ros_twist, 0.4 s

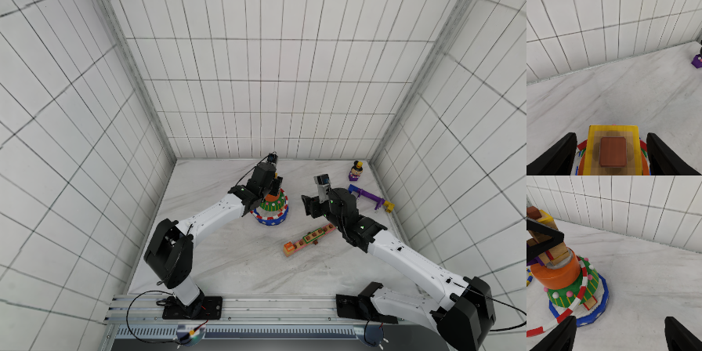R 327 -123 248, 85 31 -43, 34 -94 0, 73. L 412 25 247, 81 -32 -49, -37 -93 -1, 56. Camera -129 61 893, 65 0 -76, 0 -100 0

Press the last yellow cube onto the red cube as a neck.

right_twist: {linear: {x: 0.000, y: 0.000, z: 0.000}, angular: {x: 0.00, y: 0.00, z: 0.00}}
right_gripper: {position: 0.073}
left_twist: {linear: {x: 0.000, y: 0.000, z: 0.000}, angular: {x: 0.00, y: 0.00, z: 0.00}}
left_gripper: {position: 0.000}
